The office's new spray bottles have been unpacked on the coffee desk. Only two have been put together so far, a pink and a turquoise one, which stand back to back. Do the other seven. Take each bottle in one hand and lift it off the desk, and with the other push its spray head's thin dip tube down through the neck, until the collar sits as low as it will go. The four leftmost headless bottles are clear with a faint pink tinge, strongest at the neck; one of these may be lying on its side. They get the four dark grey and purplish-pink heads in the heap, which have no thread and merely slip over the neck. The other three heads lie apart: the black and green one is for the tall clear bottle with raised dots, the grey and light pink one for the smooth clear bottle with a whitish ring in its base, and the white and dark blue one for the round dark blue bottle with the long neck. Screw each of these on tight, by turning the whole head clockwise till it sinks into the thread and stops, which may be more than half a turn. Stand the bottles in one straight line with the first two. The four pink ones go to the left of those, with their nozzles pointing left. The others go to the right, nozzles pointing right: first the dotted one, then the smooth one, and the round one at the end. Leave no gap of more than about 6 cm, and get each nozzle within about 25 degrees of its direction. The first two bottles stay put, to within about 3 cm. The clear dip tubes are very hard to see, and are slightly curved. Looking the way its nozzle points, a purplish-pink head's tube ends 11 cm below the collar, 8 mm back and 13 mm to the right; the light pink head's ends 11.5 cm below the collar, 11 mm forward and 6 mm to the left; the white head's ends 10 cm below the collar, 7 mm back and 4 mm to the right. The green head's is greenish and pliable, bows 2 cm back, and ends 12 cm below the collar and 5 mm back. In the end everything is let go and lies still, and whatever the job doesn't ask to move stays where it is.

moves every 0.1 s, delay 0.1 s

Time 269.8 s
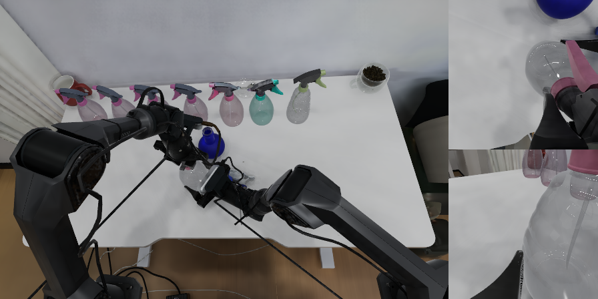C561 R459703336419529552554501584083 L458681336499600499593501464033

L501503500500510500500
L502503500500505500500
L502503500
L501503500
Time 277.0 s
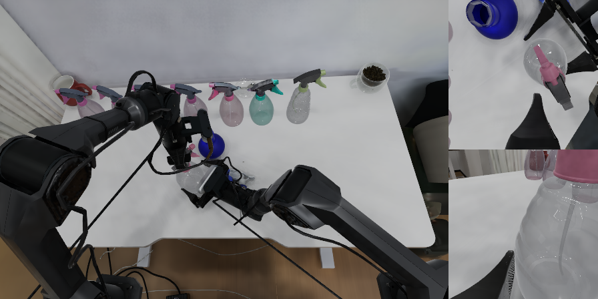C561 R458702336419529551554501584099 L458667336496600498524499403055

L502492503502494498500
L500496501501496499500
L500499500
hold
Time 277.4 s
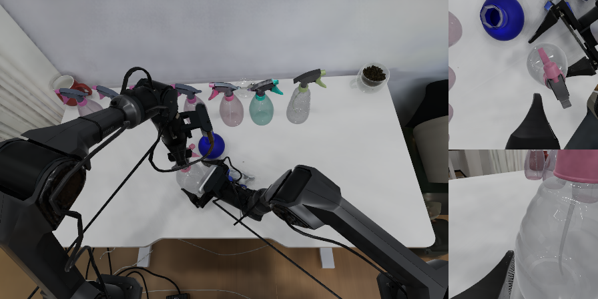C561 R458702336419529551554501584100 L459664337498600501529501404055

hold
hold
R497500500498499497500 L500495500501500499500
R494500500496500493500 L500488500502501499500
R491499501495500491500 L499476500505501498500
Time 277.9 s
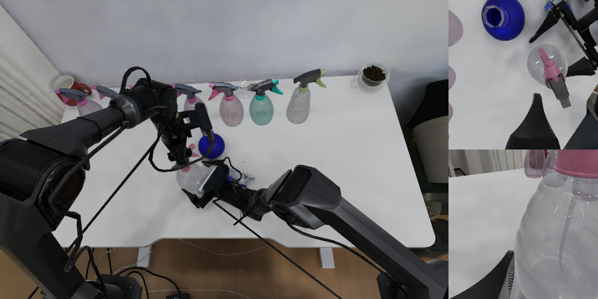C561 R459703336420531551554501584100 L459663337499600501530502405055

R487494502495499491500 L499468499506501498500
R488491502497499495500 L499469498506501498500
R491490501 L499474497505501498500
R493490500501499500460 L500485497
